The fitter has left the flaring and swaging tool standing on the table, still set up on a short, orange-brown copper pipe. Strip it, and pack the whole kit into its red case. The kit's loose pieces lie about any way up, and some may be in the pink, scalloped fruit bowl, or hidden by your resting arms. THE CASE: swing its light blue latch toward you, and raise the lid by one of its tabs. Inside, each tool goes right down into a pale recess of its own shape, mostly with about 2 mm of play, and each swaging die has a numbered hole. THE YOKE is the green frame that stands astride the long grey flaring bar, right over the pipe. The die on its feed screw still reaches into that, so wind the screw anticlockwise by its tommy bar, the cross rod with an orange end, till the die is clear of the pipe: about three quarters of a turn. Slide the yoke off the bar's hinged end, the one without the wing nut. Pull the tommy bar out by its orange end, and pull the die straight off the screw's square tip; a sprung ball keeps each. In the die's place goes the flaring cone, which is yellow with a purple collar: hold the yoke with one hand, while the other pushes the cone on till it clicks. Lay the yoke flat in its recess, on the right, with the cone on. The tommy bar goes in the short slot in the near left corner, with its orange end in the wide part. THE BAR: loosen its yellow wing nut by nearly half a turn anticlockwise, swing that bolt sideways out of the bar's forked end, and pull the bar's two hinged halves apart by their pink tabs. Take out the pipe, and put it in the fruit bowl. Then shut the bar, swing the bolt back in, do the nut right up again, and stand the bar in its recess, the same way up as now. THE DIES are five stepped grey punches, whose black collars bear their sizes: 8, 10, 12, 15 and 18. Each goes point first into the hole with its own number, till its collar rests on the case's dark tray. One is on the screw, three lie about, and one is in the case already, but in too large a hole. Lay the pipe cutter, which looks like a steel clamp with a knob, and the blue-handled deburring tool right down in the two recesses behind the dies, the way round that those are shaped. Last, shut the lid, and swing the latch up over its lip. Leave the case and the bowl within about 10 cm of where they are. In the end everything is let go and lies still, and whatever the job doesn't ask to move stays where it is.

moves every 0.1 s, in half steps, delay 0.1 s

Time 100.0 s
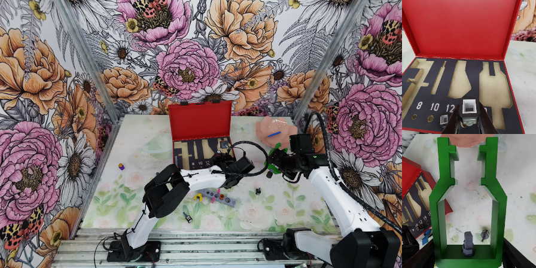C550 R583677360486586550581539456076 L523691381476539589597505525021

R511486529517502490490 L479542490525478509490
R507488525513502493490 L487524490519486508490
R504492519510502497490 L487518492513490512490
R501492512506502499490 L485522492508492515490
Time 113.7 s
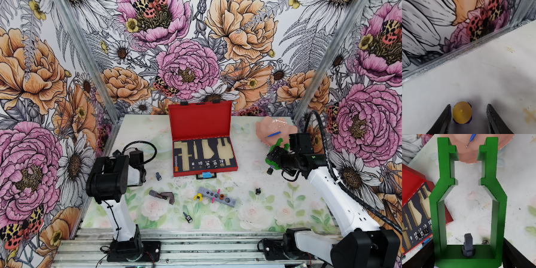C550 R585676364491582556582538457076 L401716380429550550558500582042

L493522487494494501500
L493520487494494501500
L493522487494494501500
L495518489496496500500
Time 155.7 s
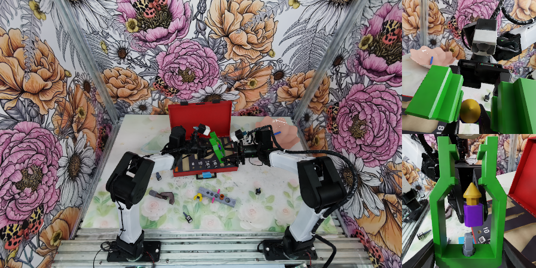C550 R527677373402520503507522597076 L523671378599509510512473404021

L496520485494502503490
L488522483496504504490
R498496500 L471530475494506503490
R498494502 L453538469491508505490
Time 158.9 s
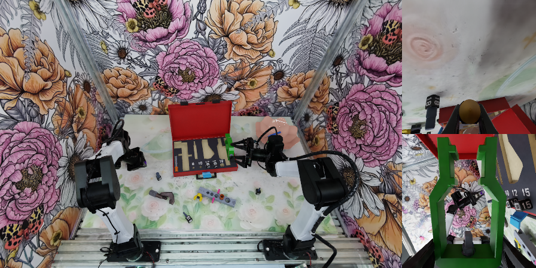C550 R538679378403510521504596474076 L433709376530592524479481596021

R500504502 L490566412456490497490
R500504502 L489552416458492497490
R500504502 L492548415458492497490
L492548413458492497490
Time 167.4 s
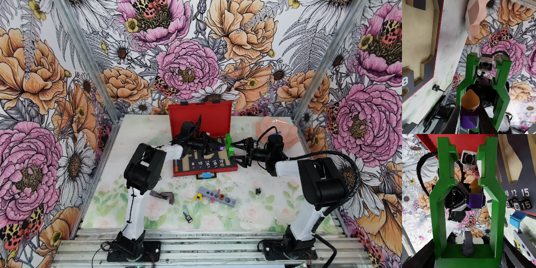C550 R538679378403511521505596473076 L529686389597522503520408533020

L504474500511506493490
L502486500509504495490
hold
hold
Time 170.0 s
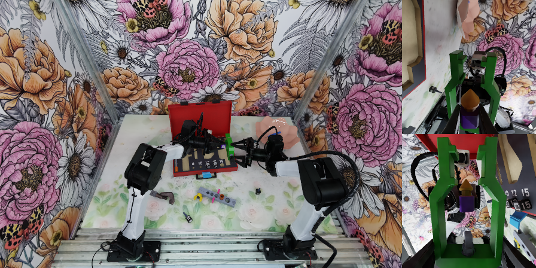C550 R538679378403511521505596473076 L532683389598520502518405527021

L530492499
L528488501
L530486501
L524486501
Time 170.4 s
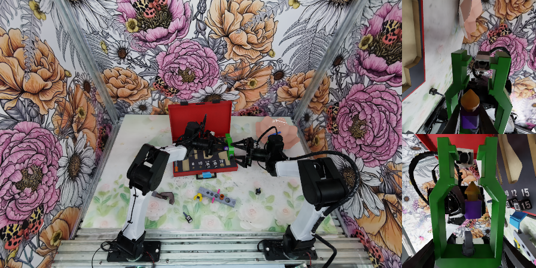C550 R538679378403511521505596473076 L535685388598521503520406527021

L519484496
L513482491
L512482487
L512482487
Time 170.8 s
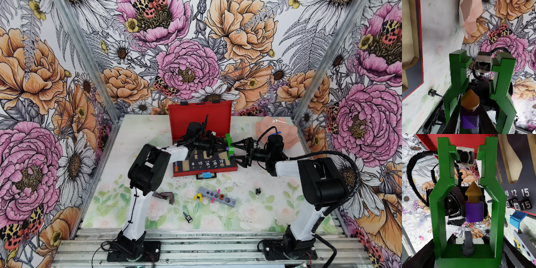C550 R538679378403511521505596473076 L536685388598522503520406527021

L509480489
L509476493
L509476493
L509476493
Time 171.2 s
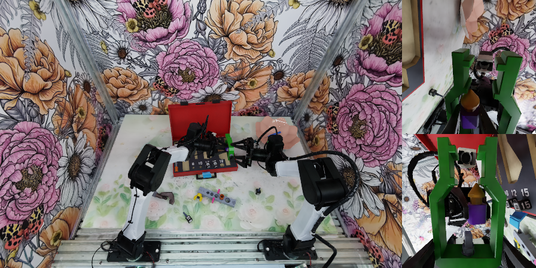C550 R538680378403511521505596473076 L537686387597522503520406528021

L507478493
L504476496
L500476498506500497490
L500478500506500497490
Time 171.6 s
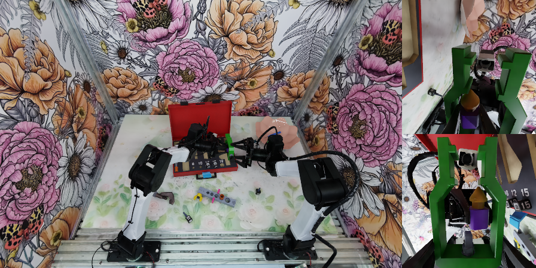C550 R538680378403511521505596473076 L538685386598522503520406528021

L500484502
L500494502
hold
hold
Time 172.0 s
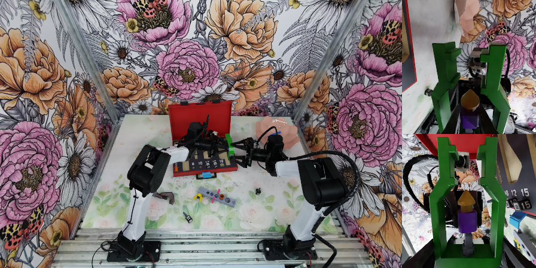C550 R538680378403511521505596473076 L538682386598520504519405526021

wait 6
L500502496
L501502492
L502502486
L500500482
L500498480
L502490480
L502486486
L503488490
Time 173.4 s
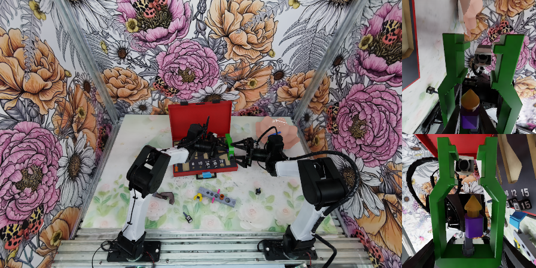C550 R538680378403511521505596473076 L538683384598521503520406527021

L503490492
L503490492
L503492492
L501492492
L501492492
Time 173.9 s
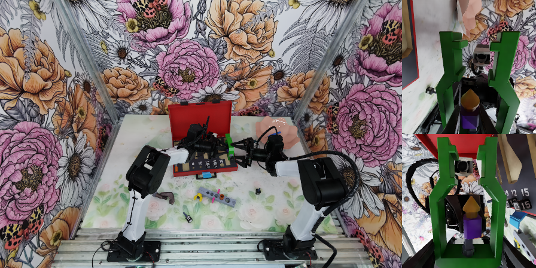C550 R538680378403511521505596473076 L538683384598521504519406526021

L503492494
L503492494
L503494494
L503494494
L503494494
L503496494
L503496494
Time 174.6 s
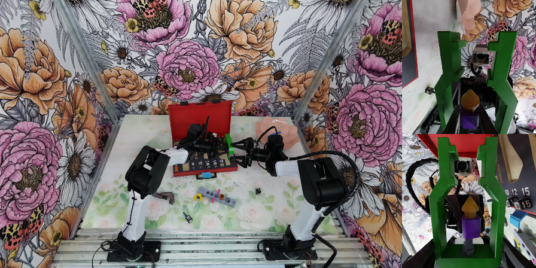C550 R538679378403510521505596473076 L538682383598521505519405526021

hold
L498506504
L495508507
L495508507
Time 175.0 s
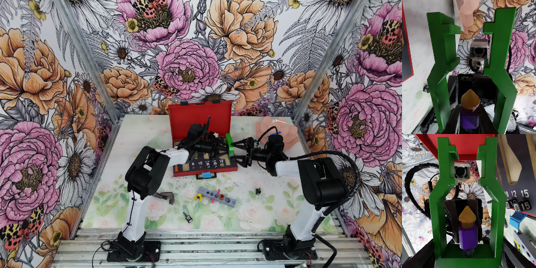C550 R539680379403511522505596474076 L539681382598520503519405525021

L495508507
L495506506
L498506504
L500506504
L500506502
L500506502
L500506502
L500506498
L501504494
L499502488
L498500482
L497498477
L499494474
R502496504 L501494476
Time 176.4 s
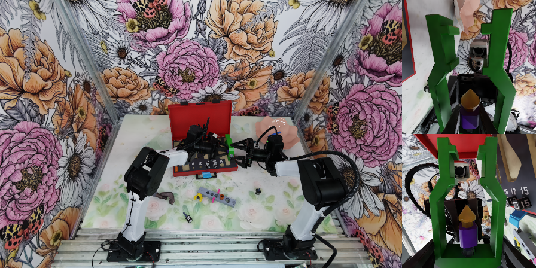C550 R538680378403511520505596472076 L538682381598520504518405525021

R503498506 L505492472
R503498506 L506492468
R503498506 L506492466
R503498508 L506492468498506500490
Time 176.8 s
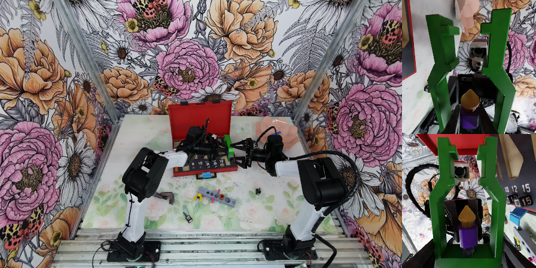C550 R538680377402510518505596472076 L537681380598521507518405525021

R505498509 L507492471496508500490
R505498511 L507492471496508500490
R505498509 L507492471496510500490
R505498509 L507492471498510500490
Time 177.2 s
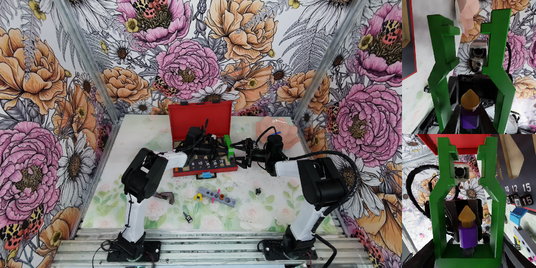C550 R537680377402510518505596473076 L537681380597521508518405526021

R505500509 L507494471496510500490
R505500509 L507496475496510500490
R503500506 L504498480498508500490
R503500506 L504498482498508500490
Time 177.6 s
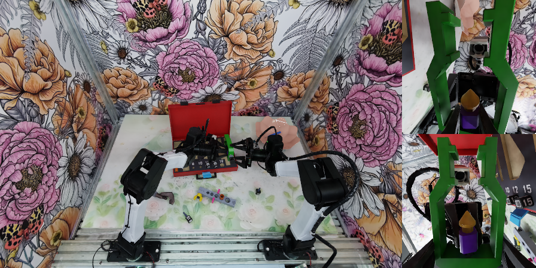C550 R538679377402510518505596473076 L537681379597521508519405526021

R503500506 L503500488498508500490
R503500506 L502502496498508500490
R503500506 L502502500498508500490
R503500506 L503504506498508500490
R503500506 L503504512498508500490
R504500504 L502506516500508498490
R502502504 L500508516500506498490
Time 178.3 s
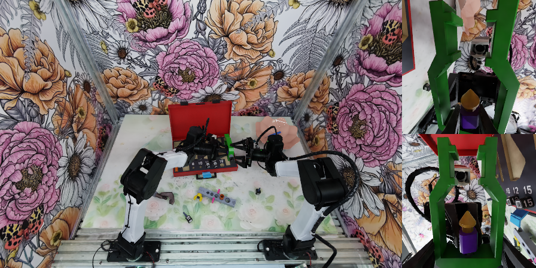C550 R538679377402510519505597474076 L538680379597522507519406527021

R502504502 L500508514500506498490
L499508512
L499508512
L499508512
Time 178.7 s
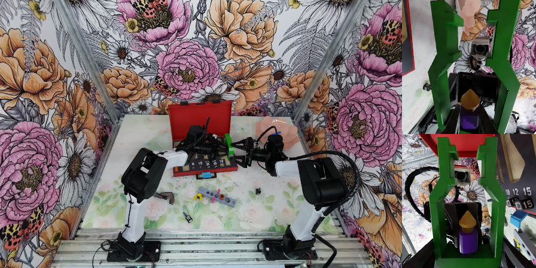C550 R538679378403510520505597475076 L538680380597522506520406527021

L499508512
L499508510
R498502496 L499506506
R499500494 L500504504
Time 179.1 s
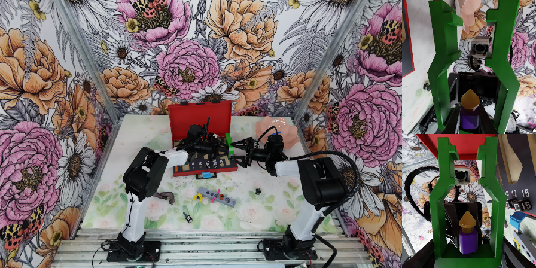C550 R538680379403511522505596474076 L538681380598521504519406526021

R499498494 L500504504
R498498496 L500504504
R498498496 L500502504
R498498496
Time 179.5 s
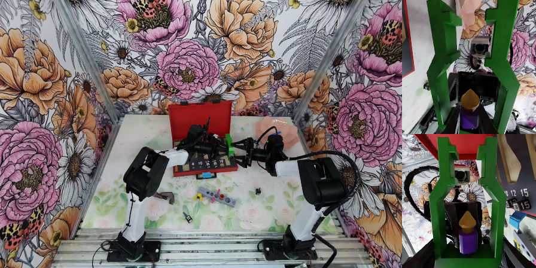C550 R538680379403511522505596473076 L538681380598521503520406526021

R498498496
R498496496
R498498496 L499504508
R498498496 L500504514
R496496496 L500506516
R496498496 L498506514
R494498495 L495506511
R494498495 L495506511500494502490
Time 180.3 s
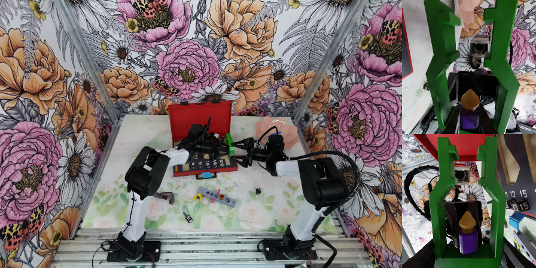C550 R539680379403511523505596473076 L539681381598520501519405525021

R494498495 L495506511500494502490
R494498495 L495504511500494502490
R494498495 L495504511500494502490
R496498496 L495504509
R498498498 L495504509
L495504509
L495504507
L497504506
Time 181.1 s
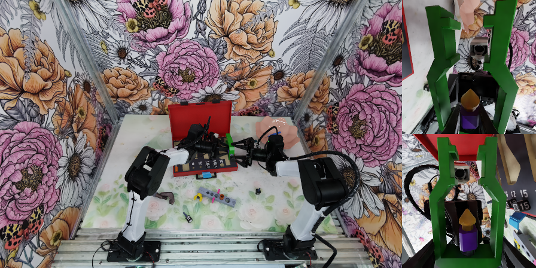C550 R539680379403511522505596473076 L539681381598520502519405525021

L498504504
L498504504
L498504504
L498504504
L498504504
L498504504
L498504504
L498504504
L498504502
L500504502
L498504502
L498504502
L498504502
hold
L500502496
L501500490
L500498484
L500498480
L502496478
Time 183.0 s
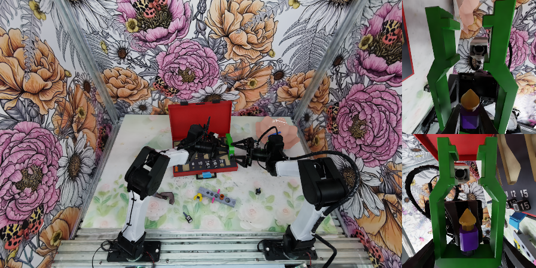C550 R538680379403511522505596473076 L538681381598520503519405524021

L504496480
L506496483
L506496483
L506496483
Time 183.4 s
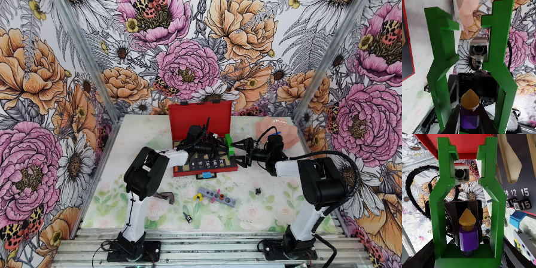C550 R538680378403511521505596473076 L538681381598520504519405524021

L506496483
L506498485496504500490
L506498487496506500490
L506498487498506500490
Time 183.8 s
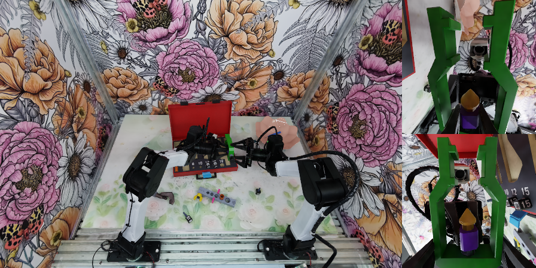C550 R538680378403511520505596473076 L538681380598521505519405525021

L503498488498506500490
L503498490
L501498494
L501498494
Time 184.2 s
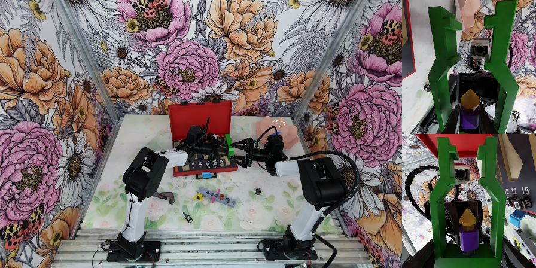C550 R538680378403510520505596473076 L538681380598521505519405526021

L501498494
L501498494
L500498496
hold
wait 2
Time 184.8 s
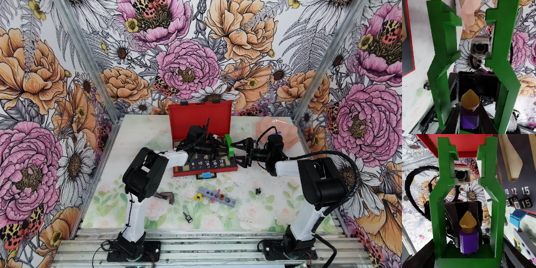C550 R538680378403510520505596473076 L538681379598521504519405526021

hold
L502500500502500498515
L502500500502500498515
L500500500502500498512
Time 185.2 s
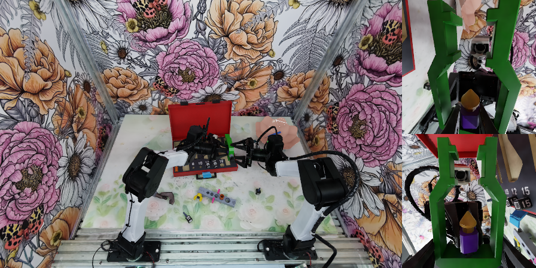C550 R538679378403510521505596474076 L538681379598522504520406527027

R498504498 L502494502
R498504498 L502494502
R498504496 L502494502
R498504496 L502496498504502498500
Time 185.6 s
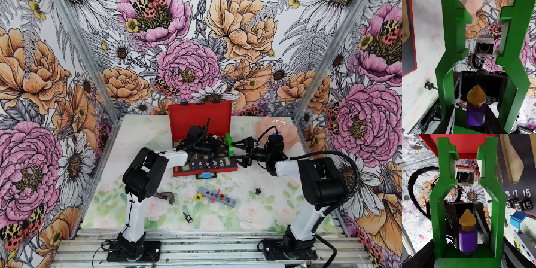C550 R538679378403510521505597475076 L538682379598522504520406528034

R498504496 L502496496
R498504498 L482498498
R498504498 L464498498502502500500
R500512500494502497490 L426502496507494511500
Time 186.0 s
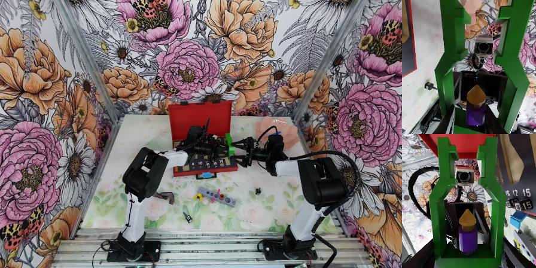C550 R538679378403510521505597474076 L537682379598521503520406526034

R506520505493506495490 L394504496510486519500
R509532513492514485490 L369510481522476537500
R511546513489520475490 L367510465533472550500
R509550513491522457490 L369504445547478566500
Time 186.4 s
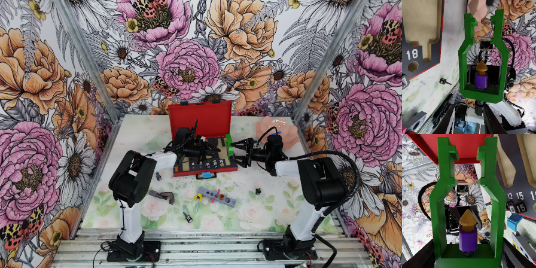C550 R539682380404515526507595471076 L521683376595531511527407524034

R511544513496524443490 L364502438551484578500
R509538509502516430490 L352510439552494592500
R512542503501508420490 L338522435547498602500
R518552500496498407490 L333528429538510611500
